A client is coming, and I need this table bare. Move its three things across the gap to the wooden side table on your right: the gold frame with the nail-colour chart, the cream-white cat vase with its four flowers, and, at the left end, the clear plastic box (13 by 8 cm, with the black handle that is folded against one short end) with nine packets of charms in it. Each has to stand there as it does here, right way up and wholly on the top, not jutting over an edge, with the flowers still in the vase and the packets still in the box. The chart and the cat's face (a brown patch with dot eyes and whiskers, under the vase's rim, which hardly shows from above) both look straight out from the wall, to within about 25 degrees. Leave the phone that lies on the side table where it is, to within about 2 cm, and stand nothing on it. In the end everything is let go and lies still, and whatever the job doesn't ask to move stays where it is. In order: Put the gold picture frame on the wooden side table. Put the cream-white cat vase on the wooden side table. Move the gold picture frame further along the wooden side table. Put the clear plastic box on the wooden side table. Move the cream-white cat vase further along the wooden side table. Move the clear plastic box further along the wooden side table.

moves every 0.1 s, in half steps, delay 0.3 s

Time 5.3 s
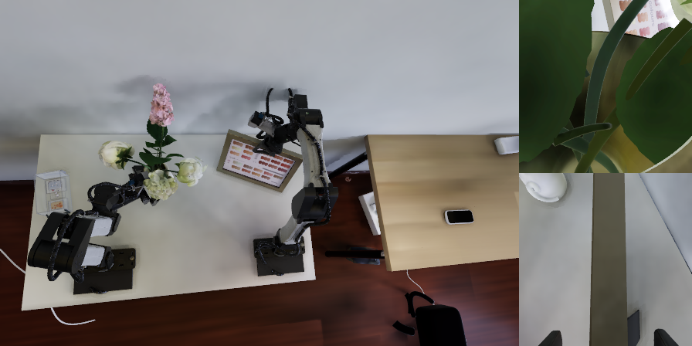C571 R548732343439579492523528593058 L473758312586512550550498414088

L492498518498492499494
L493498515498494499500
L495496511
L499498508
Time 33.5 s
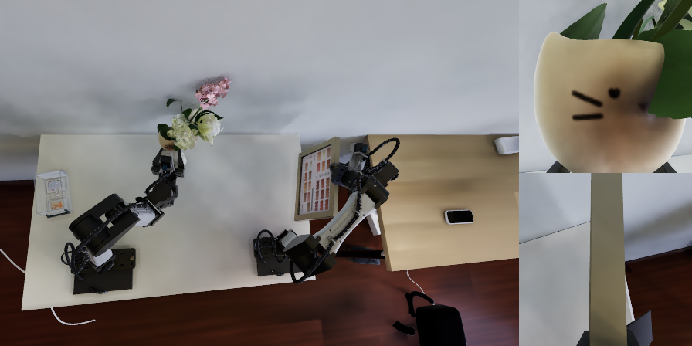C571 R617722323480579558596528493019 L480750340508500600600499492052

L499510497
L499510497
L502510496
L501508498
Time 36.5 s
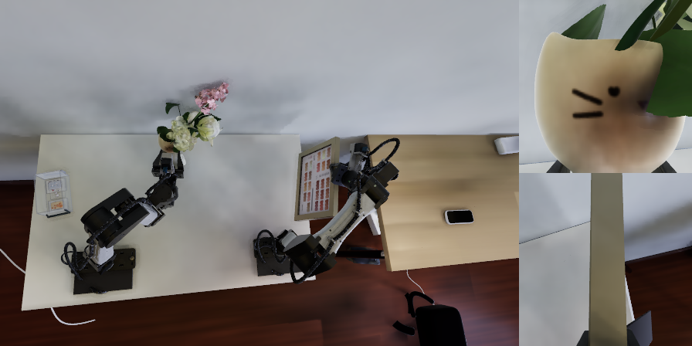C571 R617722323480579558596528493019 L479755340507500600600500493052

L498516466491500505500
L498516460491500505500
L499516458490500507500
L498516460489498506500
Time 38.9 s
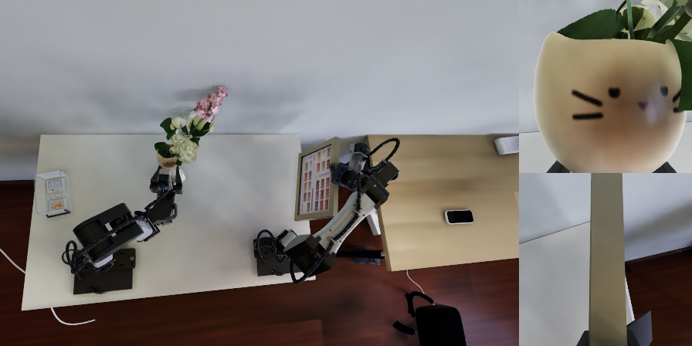C571 R617722323480579558596528493019 L479756326507503600600497493052

L498516499497500507500
L498514499497500507500
L498514499497500507500
L498514499497500507500
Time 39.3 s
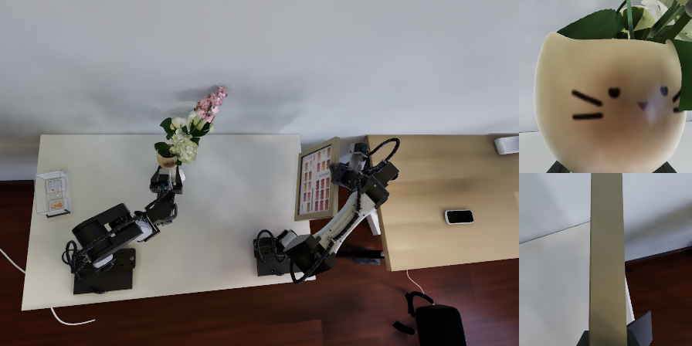C571 R617722323480579558596528493019 L479756325507503600600497493052

L498514499497500507500
L498514499497500507500
L498514499497500507500
L498514499498500505500
L498512499498500505500
L498510499
L498510499496500505500
L498510499
L498510499496500505500
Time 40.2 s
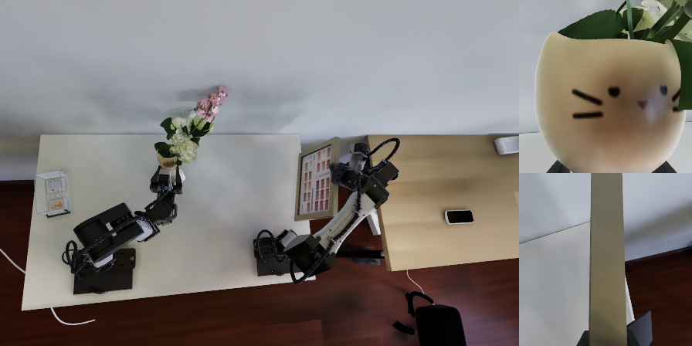C571 R617722323480579558596528493019 L479756325507503600600497493052

L498510499
L498510499
L498510499
L500510500
L500510500
L498510499
L499500502
L498490504
L498482505
L499472508
L502462516
L500454524504498495500
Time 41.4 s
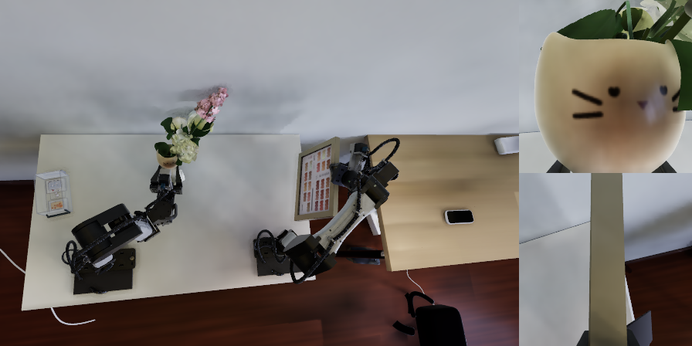C571 R617722323480579558596528493019 L478756325507504600600499493052

L498450534507496490500
L494444543510494487500
L491442551513494486500
L490438552514492482500
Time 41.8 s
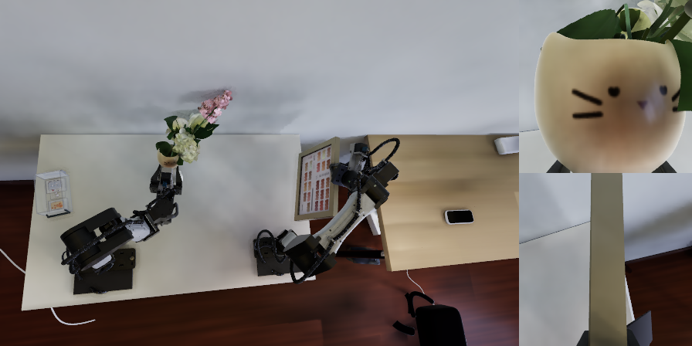C571 R617722323480579558596528493019 L478756326507510599600505492052

L489438554516492483500
L487434564517490481500
L483434573517490481500
L480432583520488480500
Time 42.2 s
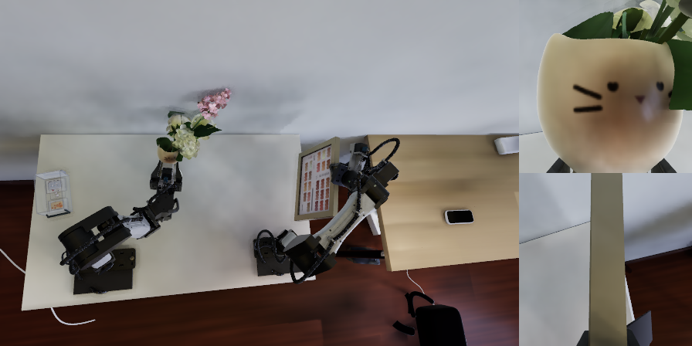C571 R617722323480579558596528493019 L478757328506512599599507493052

L478432593520486480500
L473432604520484480500
L471432614520484480500
L468432626520482480500
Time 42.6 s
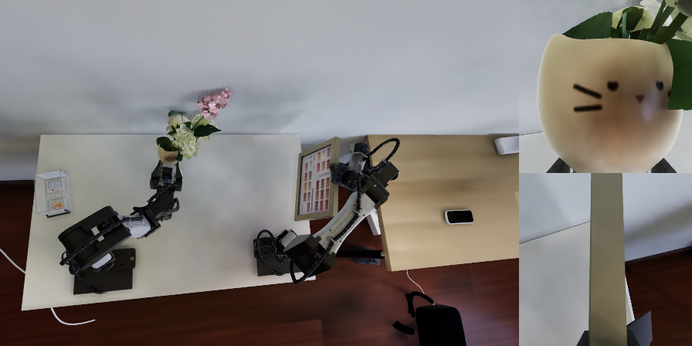C571 R617722323480579558596528493019 L478757329506512599599508493052

L465432638522482481500
L463432648522480481500
L462432654524480480500
L459432661524480480500
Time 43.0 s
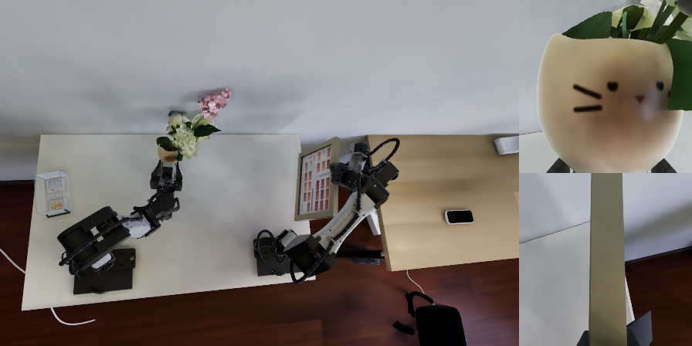C571 R617722323480579558596528493019 L478757329506513599599508493052

L459432661524480480500
L459432661526482481500
L459432661526482481500
L459432661529482480500
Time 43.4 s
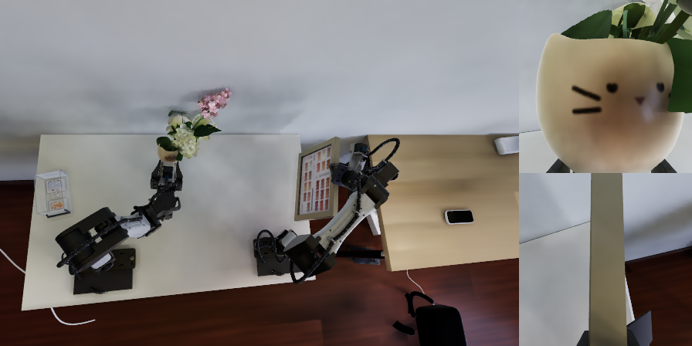C571 R617722323480579558596528493019 L478757329505515599599508494052

L460432659529482480500
L460432659529484480500
L460432659529484480500
L460432659529484480500
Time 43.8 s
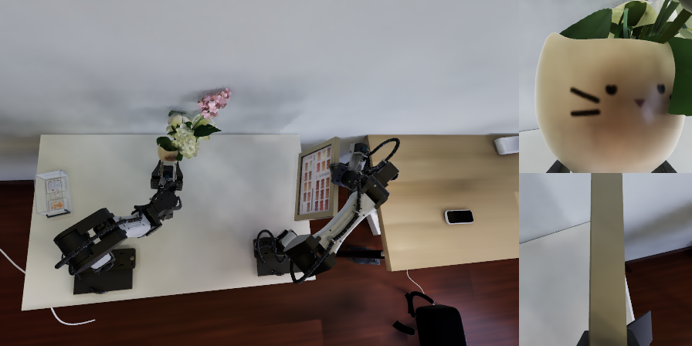C571 R617722323480579558596528493019 L478757329504516599599509495052

L460432659529484480500
L460432659529484480500
L460432659529484480500
L460432659529484480500
L460432659529484480500
L500500500500500500500
hold
L501496494
L500496496
L499496497
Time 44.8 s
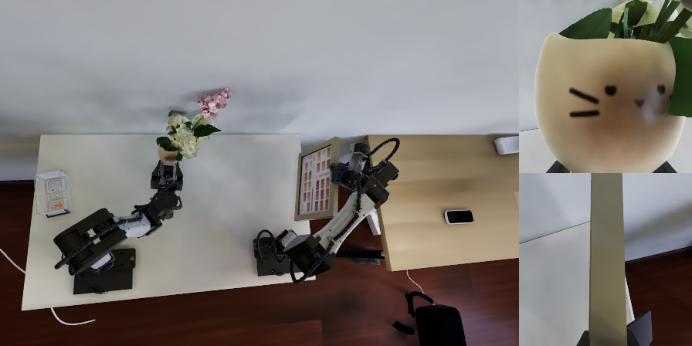C571 R617722323480579558596528493019 L478757329503516599599509495052

L496496500
L496496500
L499488493505500494500
L499480487508502488500
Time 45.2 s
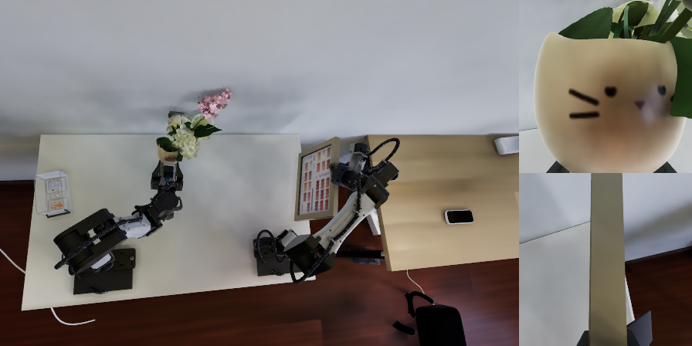C571 R617722323480579558596528493019 L477757329503516599599509496052

L503472479512506483500
L508462477513508480500
L514454478516514479500
L522446481518516475500
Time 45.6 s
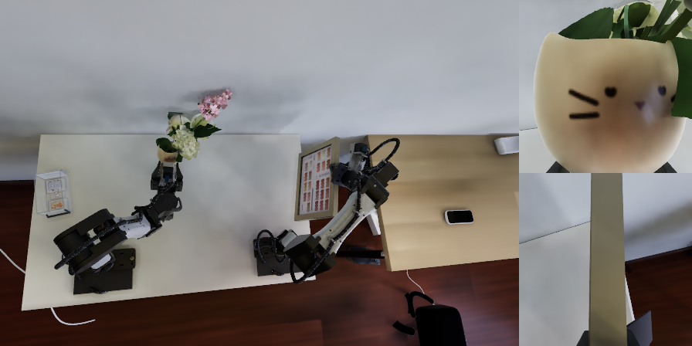C571 R617722323480579558596528493019 L477757328503515599600509495052

L526440485520522476500
L533434490520524474500
L538426493523528473500
L542418495524530471500
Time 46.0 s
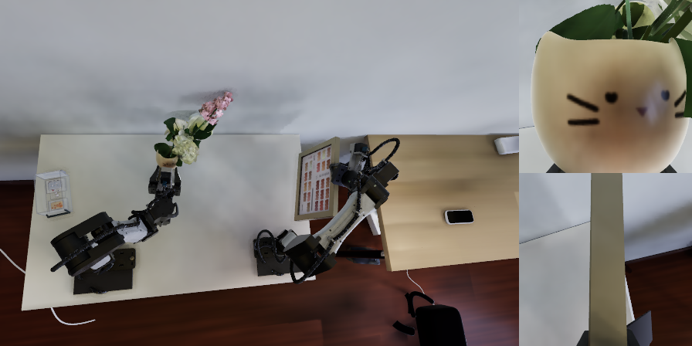C571 R617722323480579558596528493019 L477757324506513599599508492052

L545412496525534469500
L547404497526534466500
L550396500528536462500
L550390505529536460500
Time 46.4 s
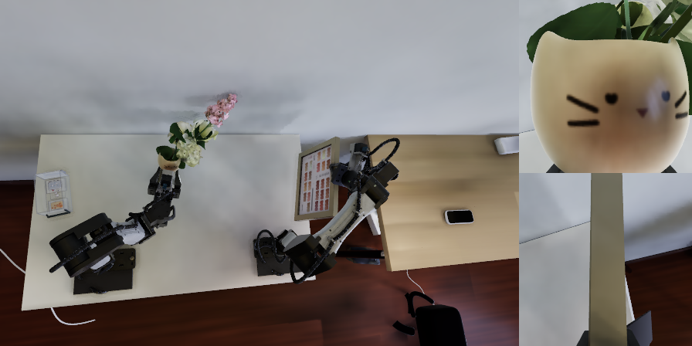C571 R617722323480579558596528493019 L478757322514513598598511484052

L548382515532536457500
L549376524534536454500
L540374538536528453500
L533372550537520451500
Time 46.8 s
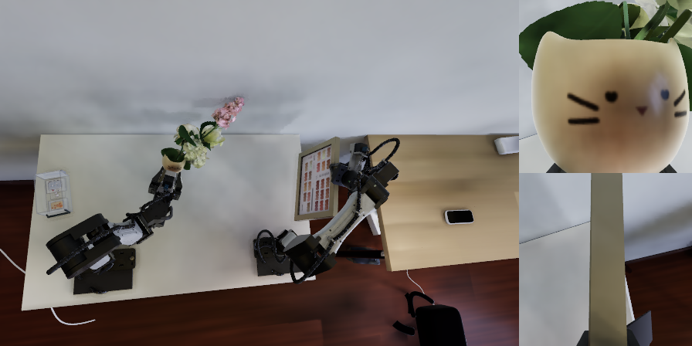C571 R617722323480579558596528493019 L481757322524514596595514474052

L520372557539508452500
L510372561538500454500
L497372560539492456500
L486374562538488458500
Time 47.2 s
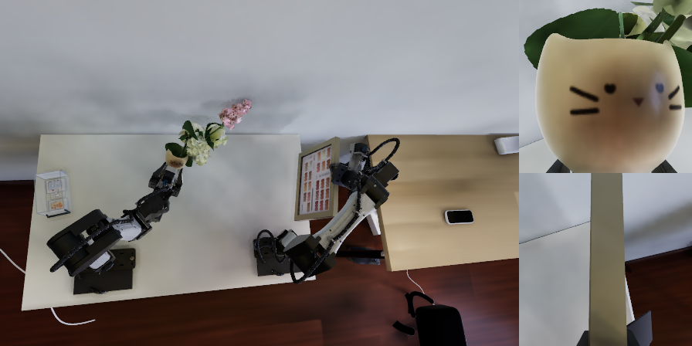C571 R617722323480579558596528493019 L482757326532514594593512466052

L480372559540484459500
L476374559540482459500
L477374556540482459500
L482374549539484461500
